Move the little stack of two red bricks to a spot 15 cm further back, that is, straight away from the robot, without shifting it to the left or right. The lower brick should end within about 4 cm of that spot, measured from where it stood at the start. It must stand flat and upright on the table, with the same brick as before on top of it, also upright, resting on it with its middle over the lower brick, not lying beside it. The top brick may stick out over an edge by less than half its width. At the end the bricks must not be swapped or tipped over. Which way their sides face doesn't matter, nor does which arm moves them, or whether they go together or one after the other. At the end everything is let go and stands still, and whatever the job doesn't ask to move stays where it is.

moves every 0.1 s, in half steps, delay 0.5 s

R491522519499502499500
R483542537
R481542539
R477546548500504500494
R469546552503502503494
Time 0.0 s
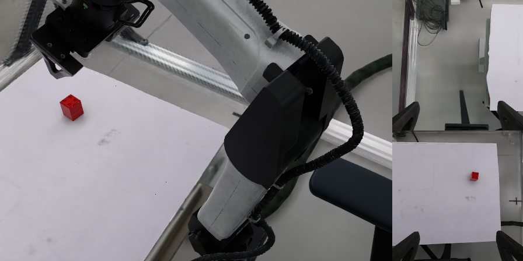C549 R457604379459588526551498586094 L368606222461590522547499588094

R468554559503502503500
R466562564501502504500
R463560563501502504500
R462558562503502506500
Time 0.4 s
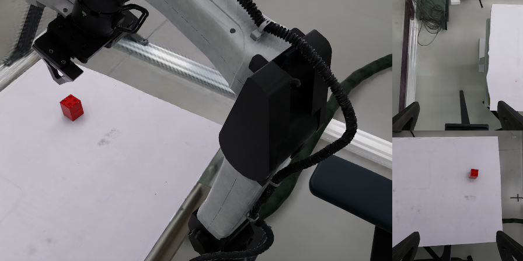C549 R456611383463589525554499584092 L368606222461590522547499588094

R459558559503502506492
R461562558503502506492
R463562558501502504500
R463566558
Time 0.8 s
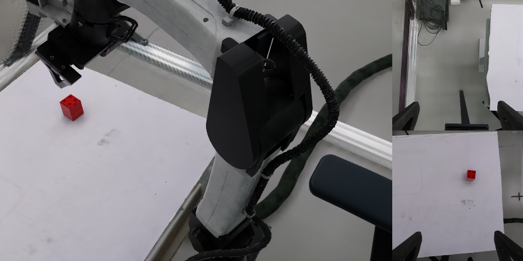C549 R453622391465591524557499582089 L368606222461590522547499588094

R465568556501504504500
R466570552
R467570549501504504493
R468568545501506504493
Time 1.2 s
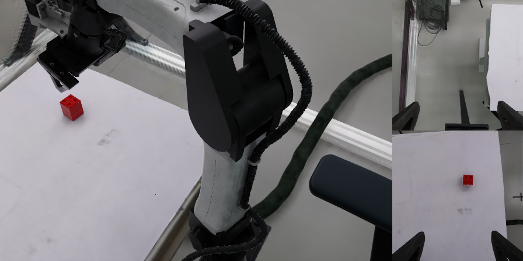C549 R448633399467591524558500581082 L368606222461590522547499588094

R471562540501506504500
R477552534501506504500
R483542529503506503500
R486536523503506503500
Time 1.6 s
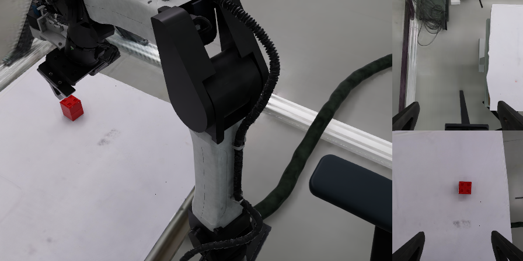C549 R444645406468592524559500580079 L368606222461590522547499588094

R488532519
R491530517
R494528514
R494528511499504499500
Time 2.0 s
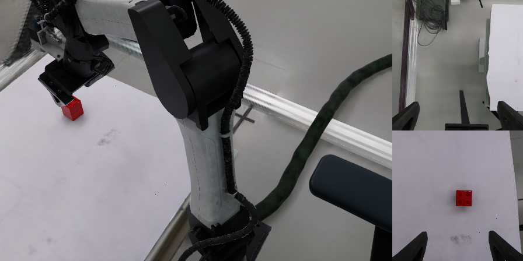C549 R441654410468592524560500580075 L368606222461590522547499588094

R495528510
R495528510
R495522510
R497516508
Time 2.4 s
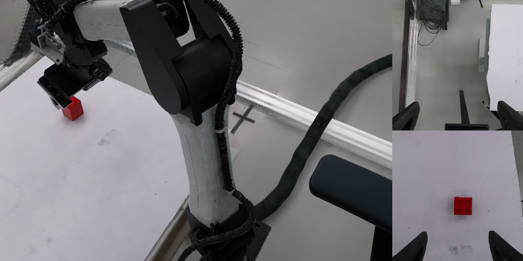C549 R439657412467591525561501579075 L368606222461590522547499588094

R498512504
R500512503
R500512503
R501512501
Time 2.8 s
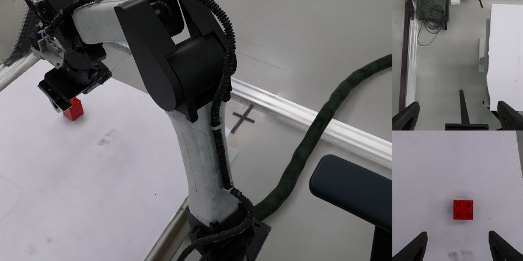C549 R438660412467591524562501579075 L368606222461590522547499588094

R501512501
R503512503
R503512503
R501512501
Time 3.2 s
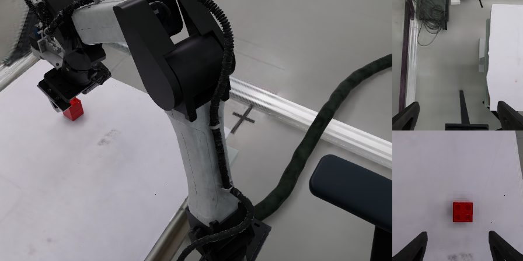C549 R438660413467591525562501579075 L368606222461590522547499588094

R501512501
R501512501
R501512501
R501512501
R501512501
R501508501
R501504501
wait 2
R495526513
R489552524
R488566525
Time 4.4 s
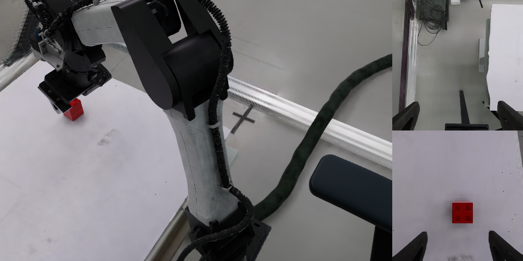C549 R438662413468591525562501578075 L368606222461590522547499588094

R488564522
R491540519503500503495
R489522521504500504495
R492512515504500504490
R495508513503500503492
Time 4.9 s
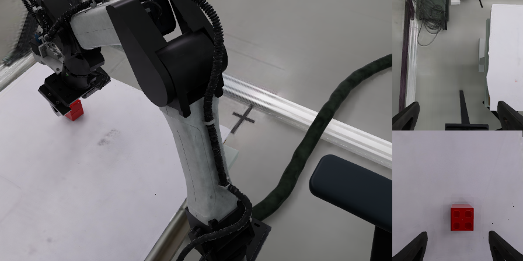C549 R437669415469592523562501578075 L368606222461590522547499588094

R500504508501500501490
R500502506501500501490
R501502504501500501490
R503502503500500500490
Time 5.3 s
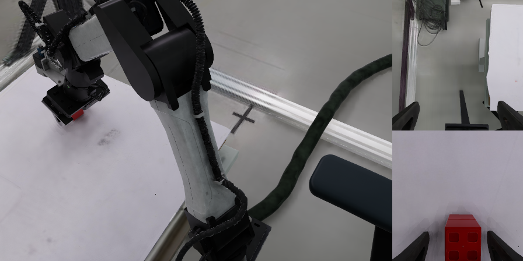C549 R436675416468592524563501578067 L368606222461590522547499588094

R503502503500500500490
R503502503500500500490
R503500503500500500490
R503500503500500500490
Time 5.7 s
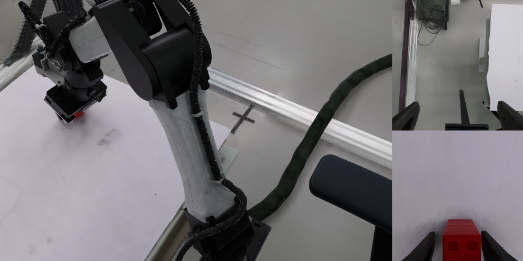C549 R435675417468591525563501578053 L368606222461590522547499588094

R503500503500500500490
R504502502500500500490
R503502503500500500490
R504502502500500500495
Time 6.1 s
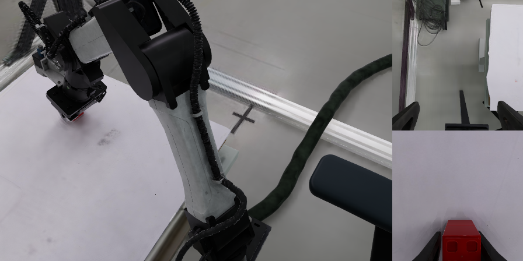C549 R435675417468591525563501578038 L368606222461590522547499588094

R504502502500500500495
R500488503500500500495
R497472506499500499505
R487456512
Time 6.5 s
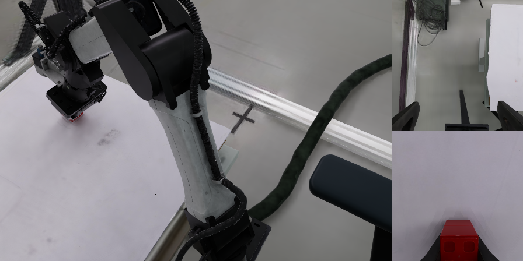C549 R435675417468591525563501578031 L368606222461590522547499588094

R475438517
R461436525
R458446522
R474472507493500495500
R489490491492500494500
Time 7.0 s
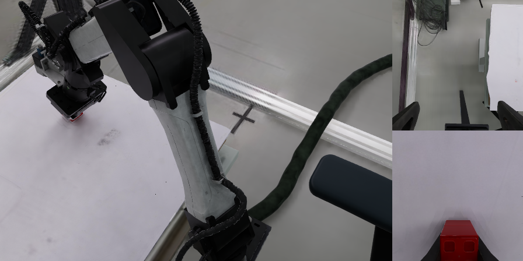C549 R435674418468591525563501578030 L368606222461590522547499588094

R501496483492500494500
R499494487494500497500
R498492491
R496490493
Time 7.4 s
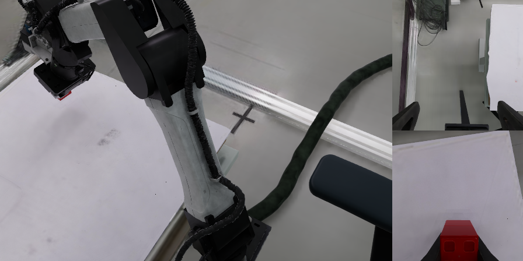C549 R428665425466590528563500577030 L368606222461590522547499588094

R496492493
R496490493
R496490493
R496490493
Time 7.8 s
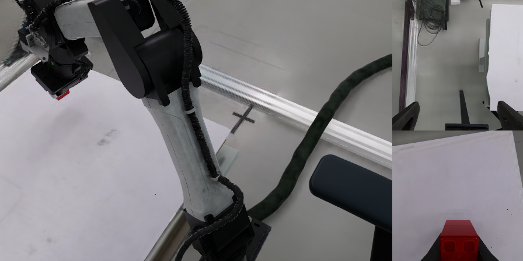C549 R429666424467591526564501577030 L368606222461590522547499588094

R496490493
R496490493
R495490494
R494490497
R496492498
R497494500
R497494500
R496494501
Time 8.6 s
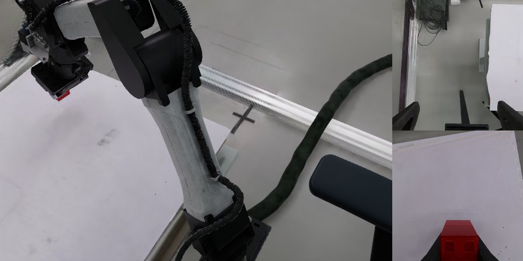C549 R429666423468591525564501577031 L368606222461590522547499588094

R496494501
R496494501
R496494501
R496494501
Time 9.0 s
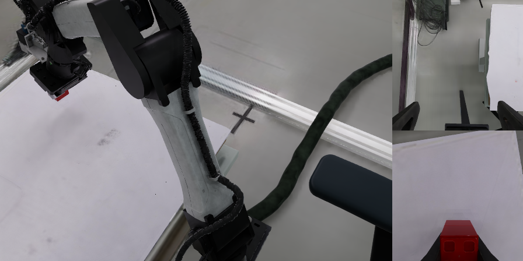C549 R428665422468591525564501577031 L368606222461590522547499588094

R496494501
R496494501
R499496501
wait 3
R475500514
R451500529
R427506539
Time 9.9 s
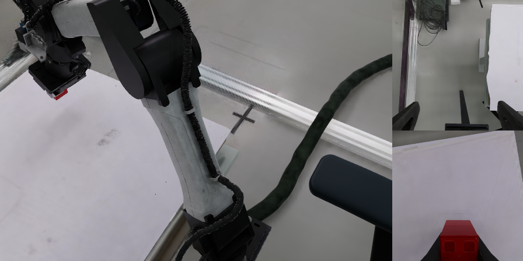C549 R428665423468591525564501577031 L368606222461590522547499588094

R426516535
R444522524496500496500
R455532522496502493500
R464536520496502493500
R468538518497502494500
R474538513496502496500
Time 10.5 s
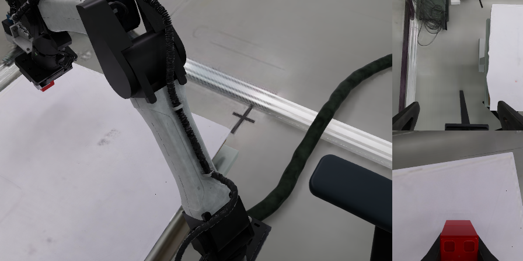C549 R417664429465590526563502578031 L368606222461590522547499588094

R487530506496502496500
R491526505
R494524505
R493526507
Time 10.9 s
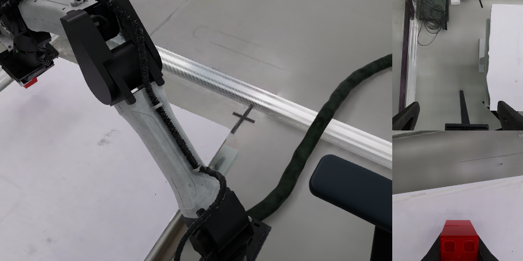C549 R408668434466590526563501578031 L368606222461590522547499588094

R493528507
R496528504
R496526504
R496526504
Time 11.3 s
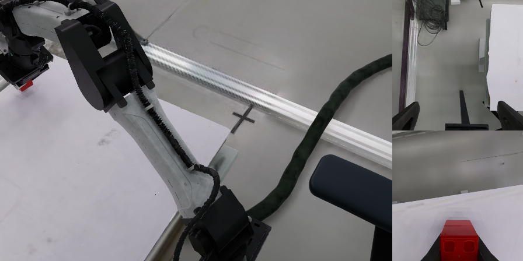C549 R405671435466591525563502578031 L368606222461590522547499588094

R496522504
R497518503
R499514501
R500510503
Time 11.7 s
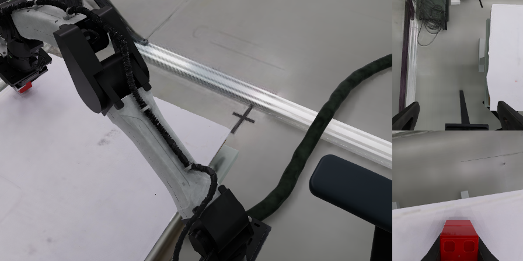C549 R404674436467591525563502578031 L368606222461590522547499588094

R501510501
R501510501
R501510501
R501510501
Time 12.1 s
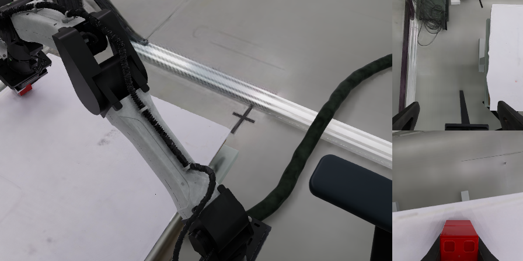C549 R403675436467591524563502578031 L368606222461590522547499588094

R501510501
R501510501
R501510501
R501510501
R500510500
R500510500
R500510500500500497540
R500510500500500497540
R500506500500500500526
R500504500500500500504
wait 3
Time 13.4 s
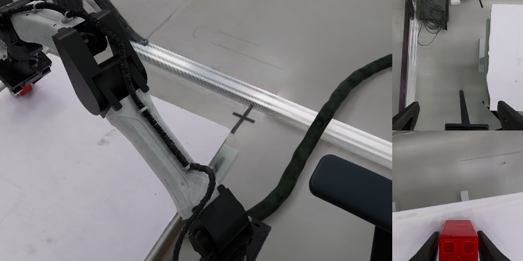C549 R403676437468591525563501578069 L368606222461590522547499588094

hold
R503484500
R503466497
R506436495
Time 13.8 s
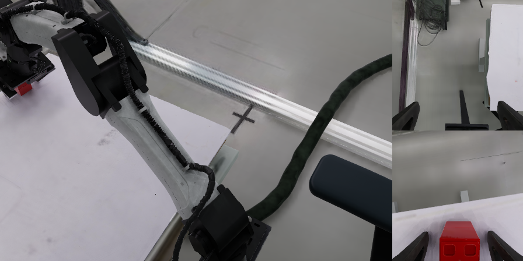C549 R403676436468591525563501578072 L368606222461590522547499588094

R507410493
R509394492
R513388488
R516424485
R521476481492500491500
R524520478488500487500
R518522484491500490500
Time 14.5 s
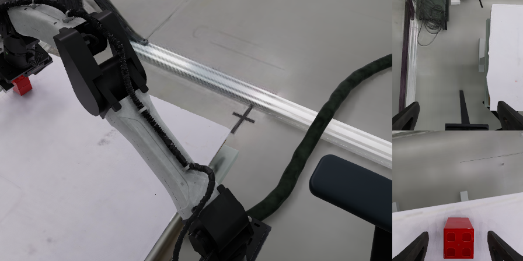C549 R403667437467591526563501578072 L368606222461590522547499588094

R513510488493500493500
R509502492
R509500492
R507500493
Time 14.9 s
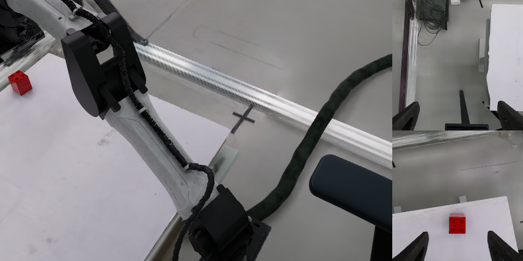C549 R403656437466590527563501578072 L368606222461590522547499588094

R506498495
R506498495
R506498495
R504496496
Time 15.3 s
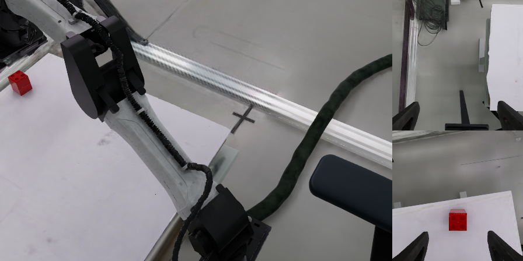C549 R404657436467591526563501578072 L368606222461590522547499588094

R504498496
R504498496
R504496496
R504498496
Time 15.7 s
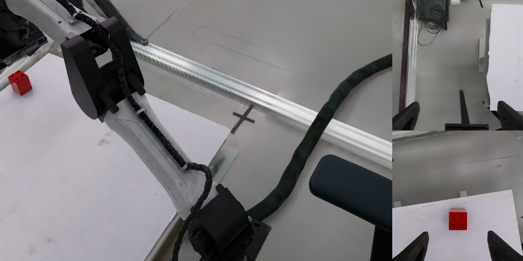C549 R404657436468591525563501578072 L368606222461590522547499588094

R504498496
R504498496
R504498496
R504498496
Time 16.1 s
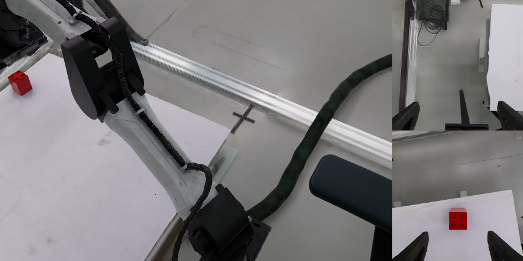C549 R404657436468591525563501578072 L368606222461590522547499588094

R504498496
R504498496
R504498496
R504498496
